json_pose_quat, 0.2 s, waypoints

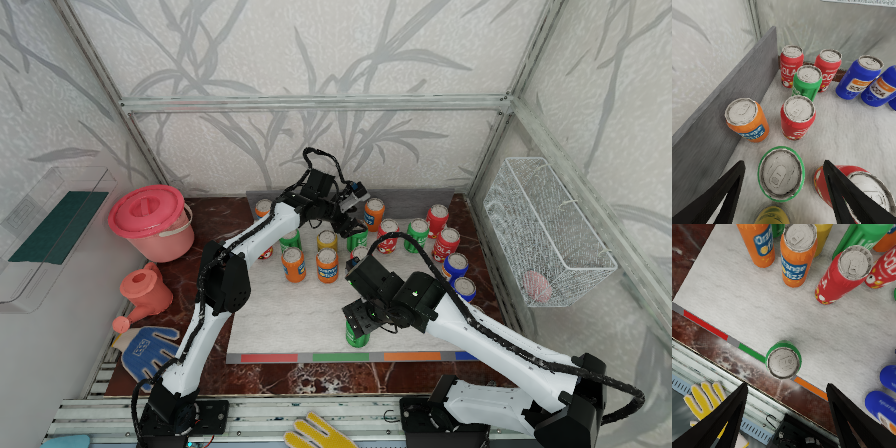R 183 -123 196, 37 22 -90, 50 -86 0, 80. L 486 -124 165, 25 -77 -59, -95 -32 1, 77. Camera -130 -57 877, 64 0 -77, -1 -100 -1
{"right": {"position": [0.183, -0.123, 0.196], "rotation": [0.059, -0.942, -0.254, -0.212], "gripper": 0.080}, "left": {"position": [0.486, -0.124, 0.165], "rotation": [0.270, 0.725, -0.518, 0.364], "gripper": 0.077}}

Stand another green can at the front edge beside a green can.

{"right": {"position": [0.187, -0.124, 0.197], "rotation": [0.060, -0.942, -0.251, -0.215], "gripper": 0.081}, "left": {"position": [0.487, -0.123, 0.152], "rotation": [0.260, 0.730, -0.520, 0.358]}}
